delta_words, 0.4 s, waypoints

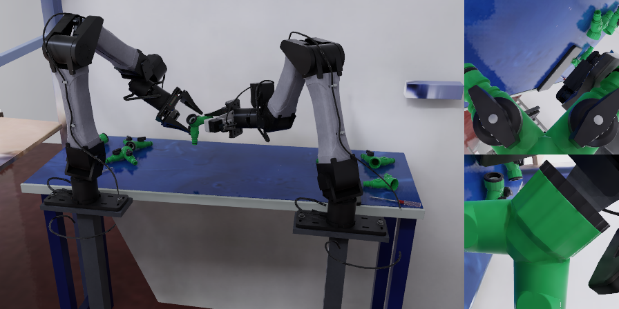R -66 467 1371, -88 16 44, -11 -99 13, 20. L -113 456 1321, 83 55 -12, 52 -67 52, 61. Camera 610, 0 39 92, 100 0 0

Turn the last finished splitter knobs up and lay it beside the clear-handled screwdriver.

R right 0 tipaway 0 close 20 L right 0 tipaway 0 close 61
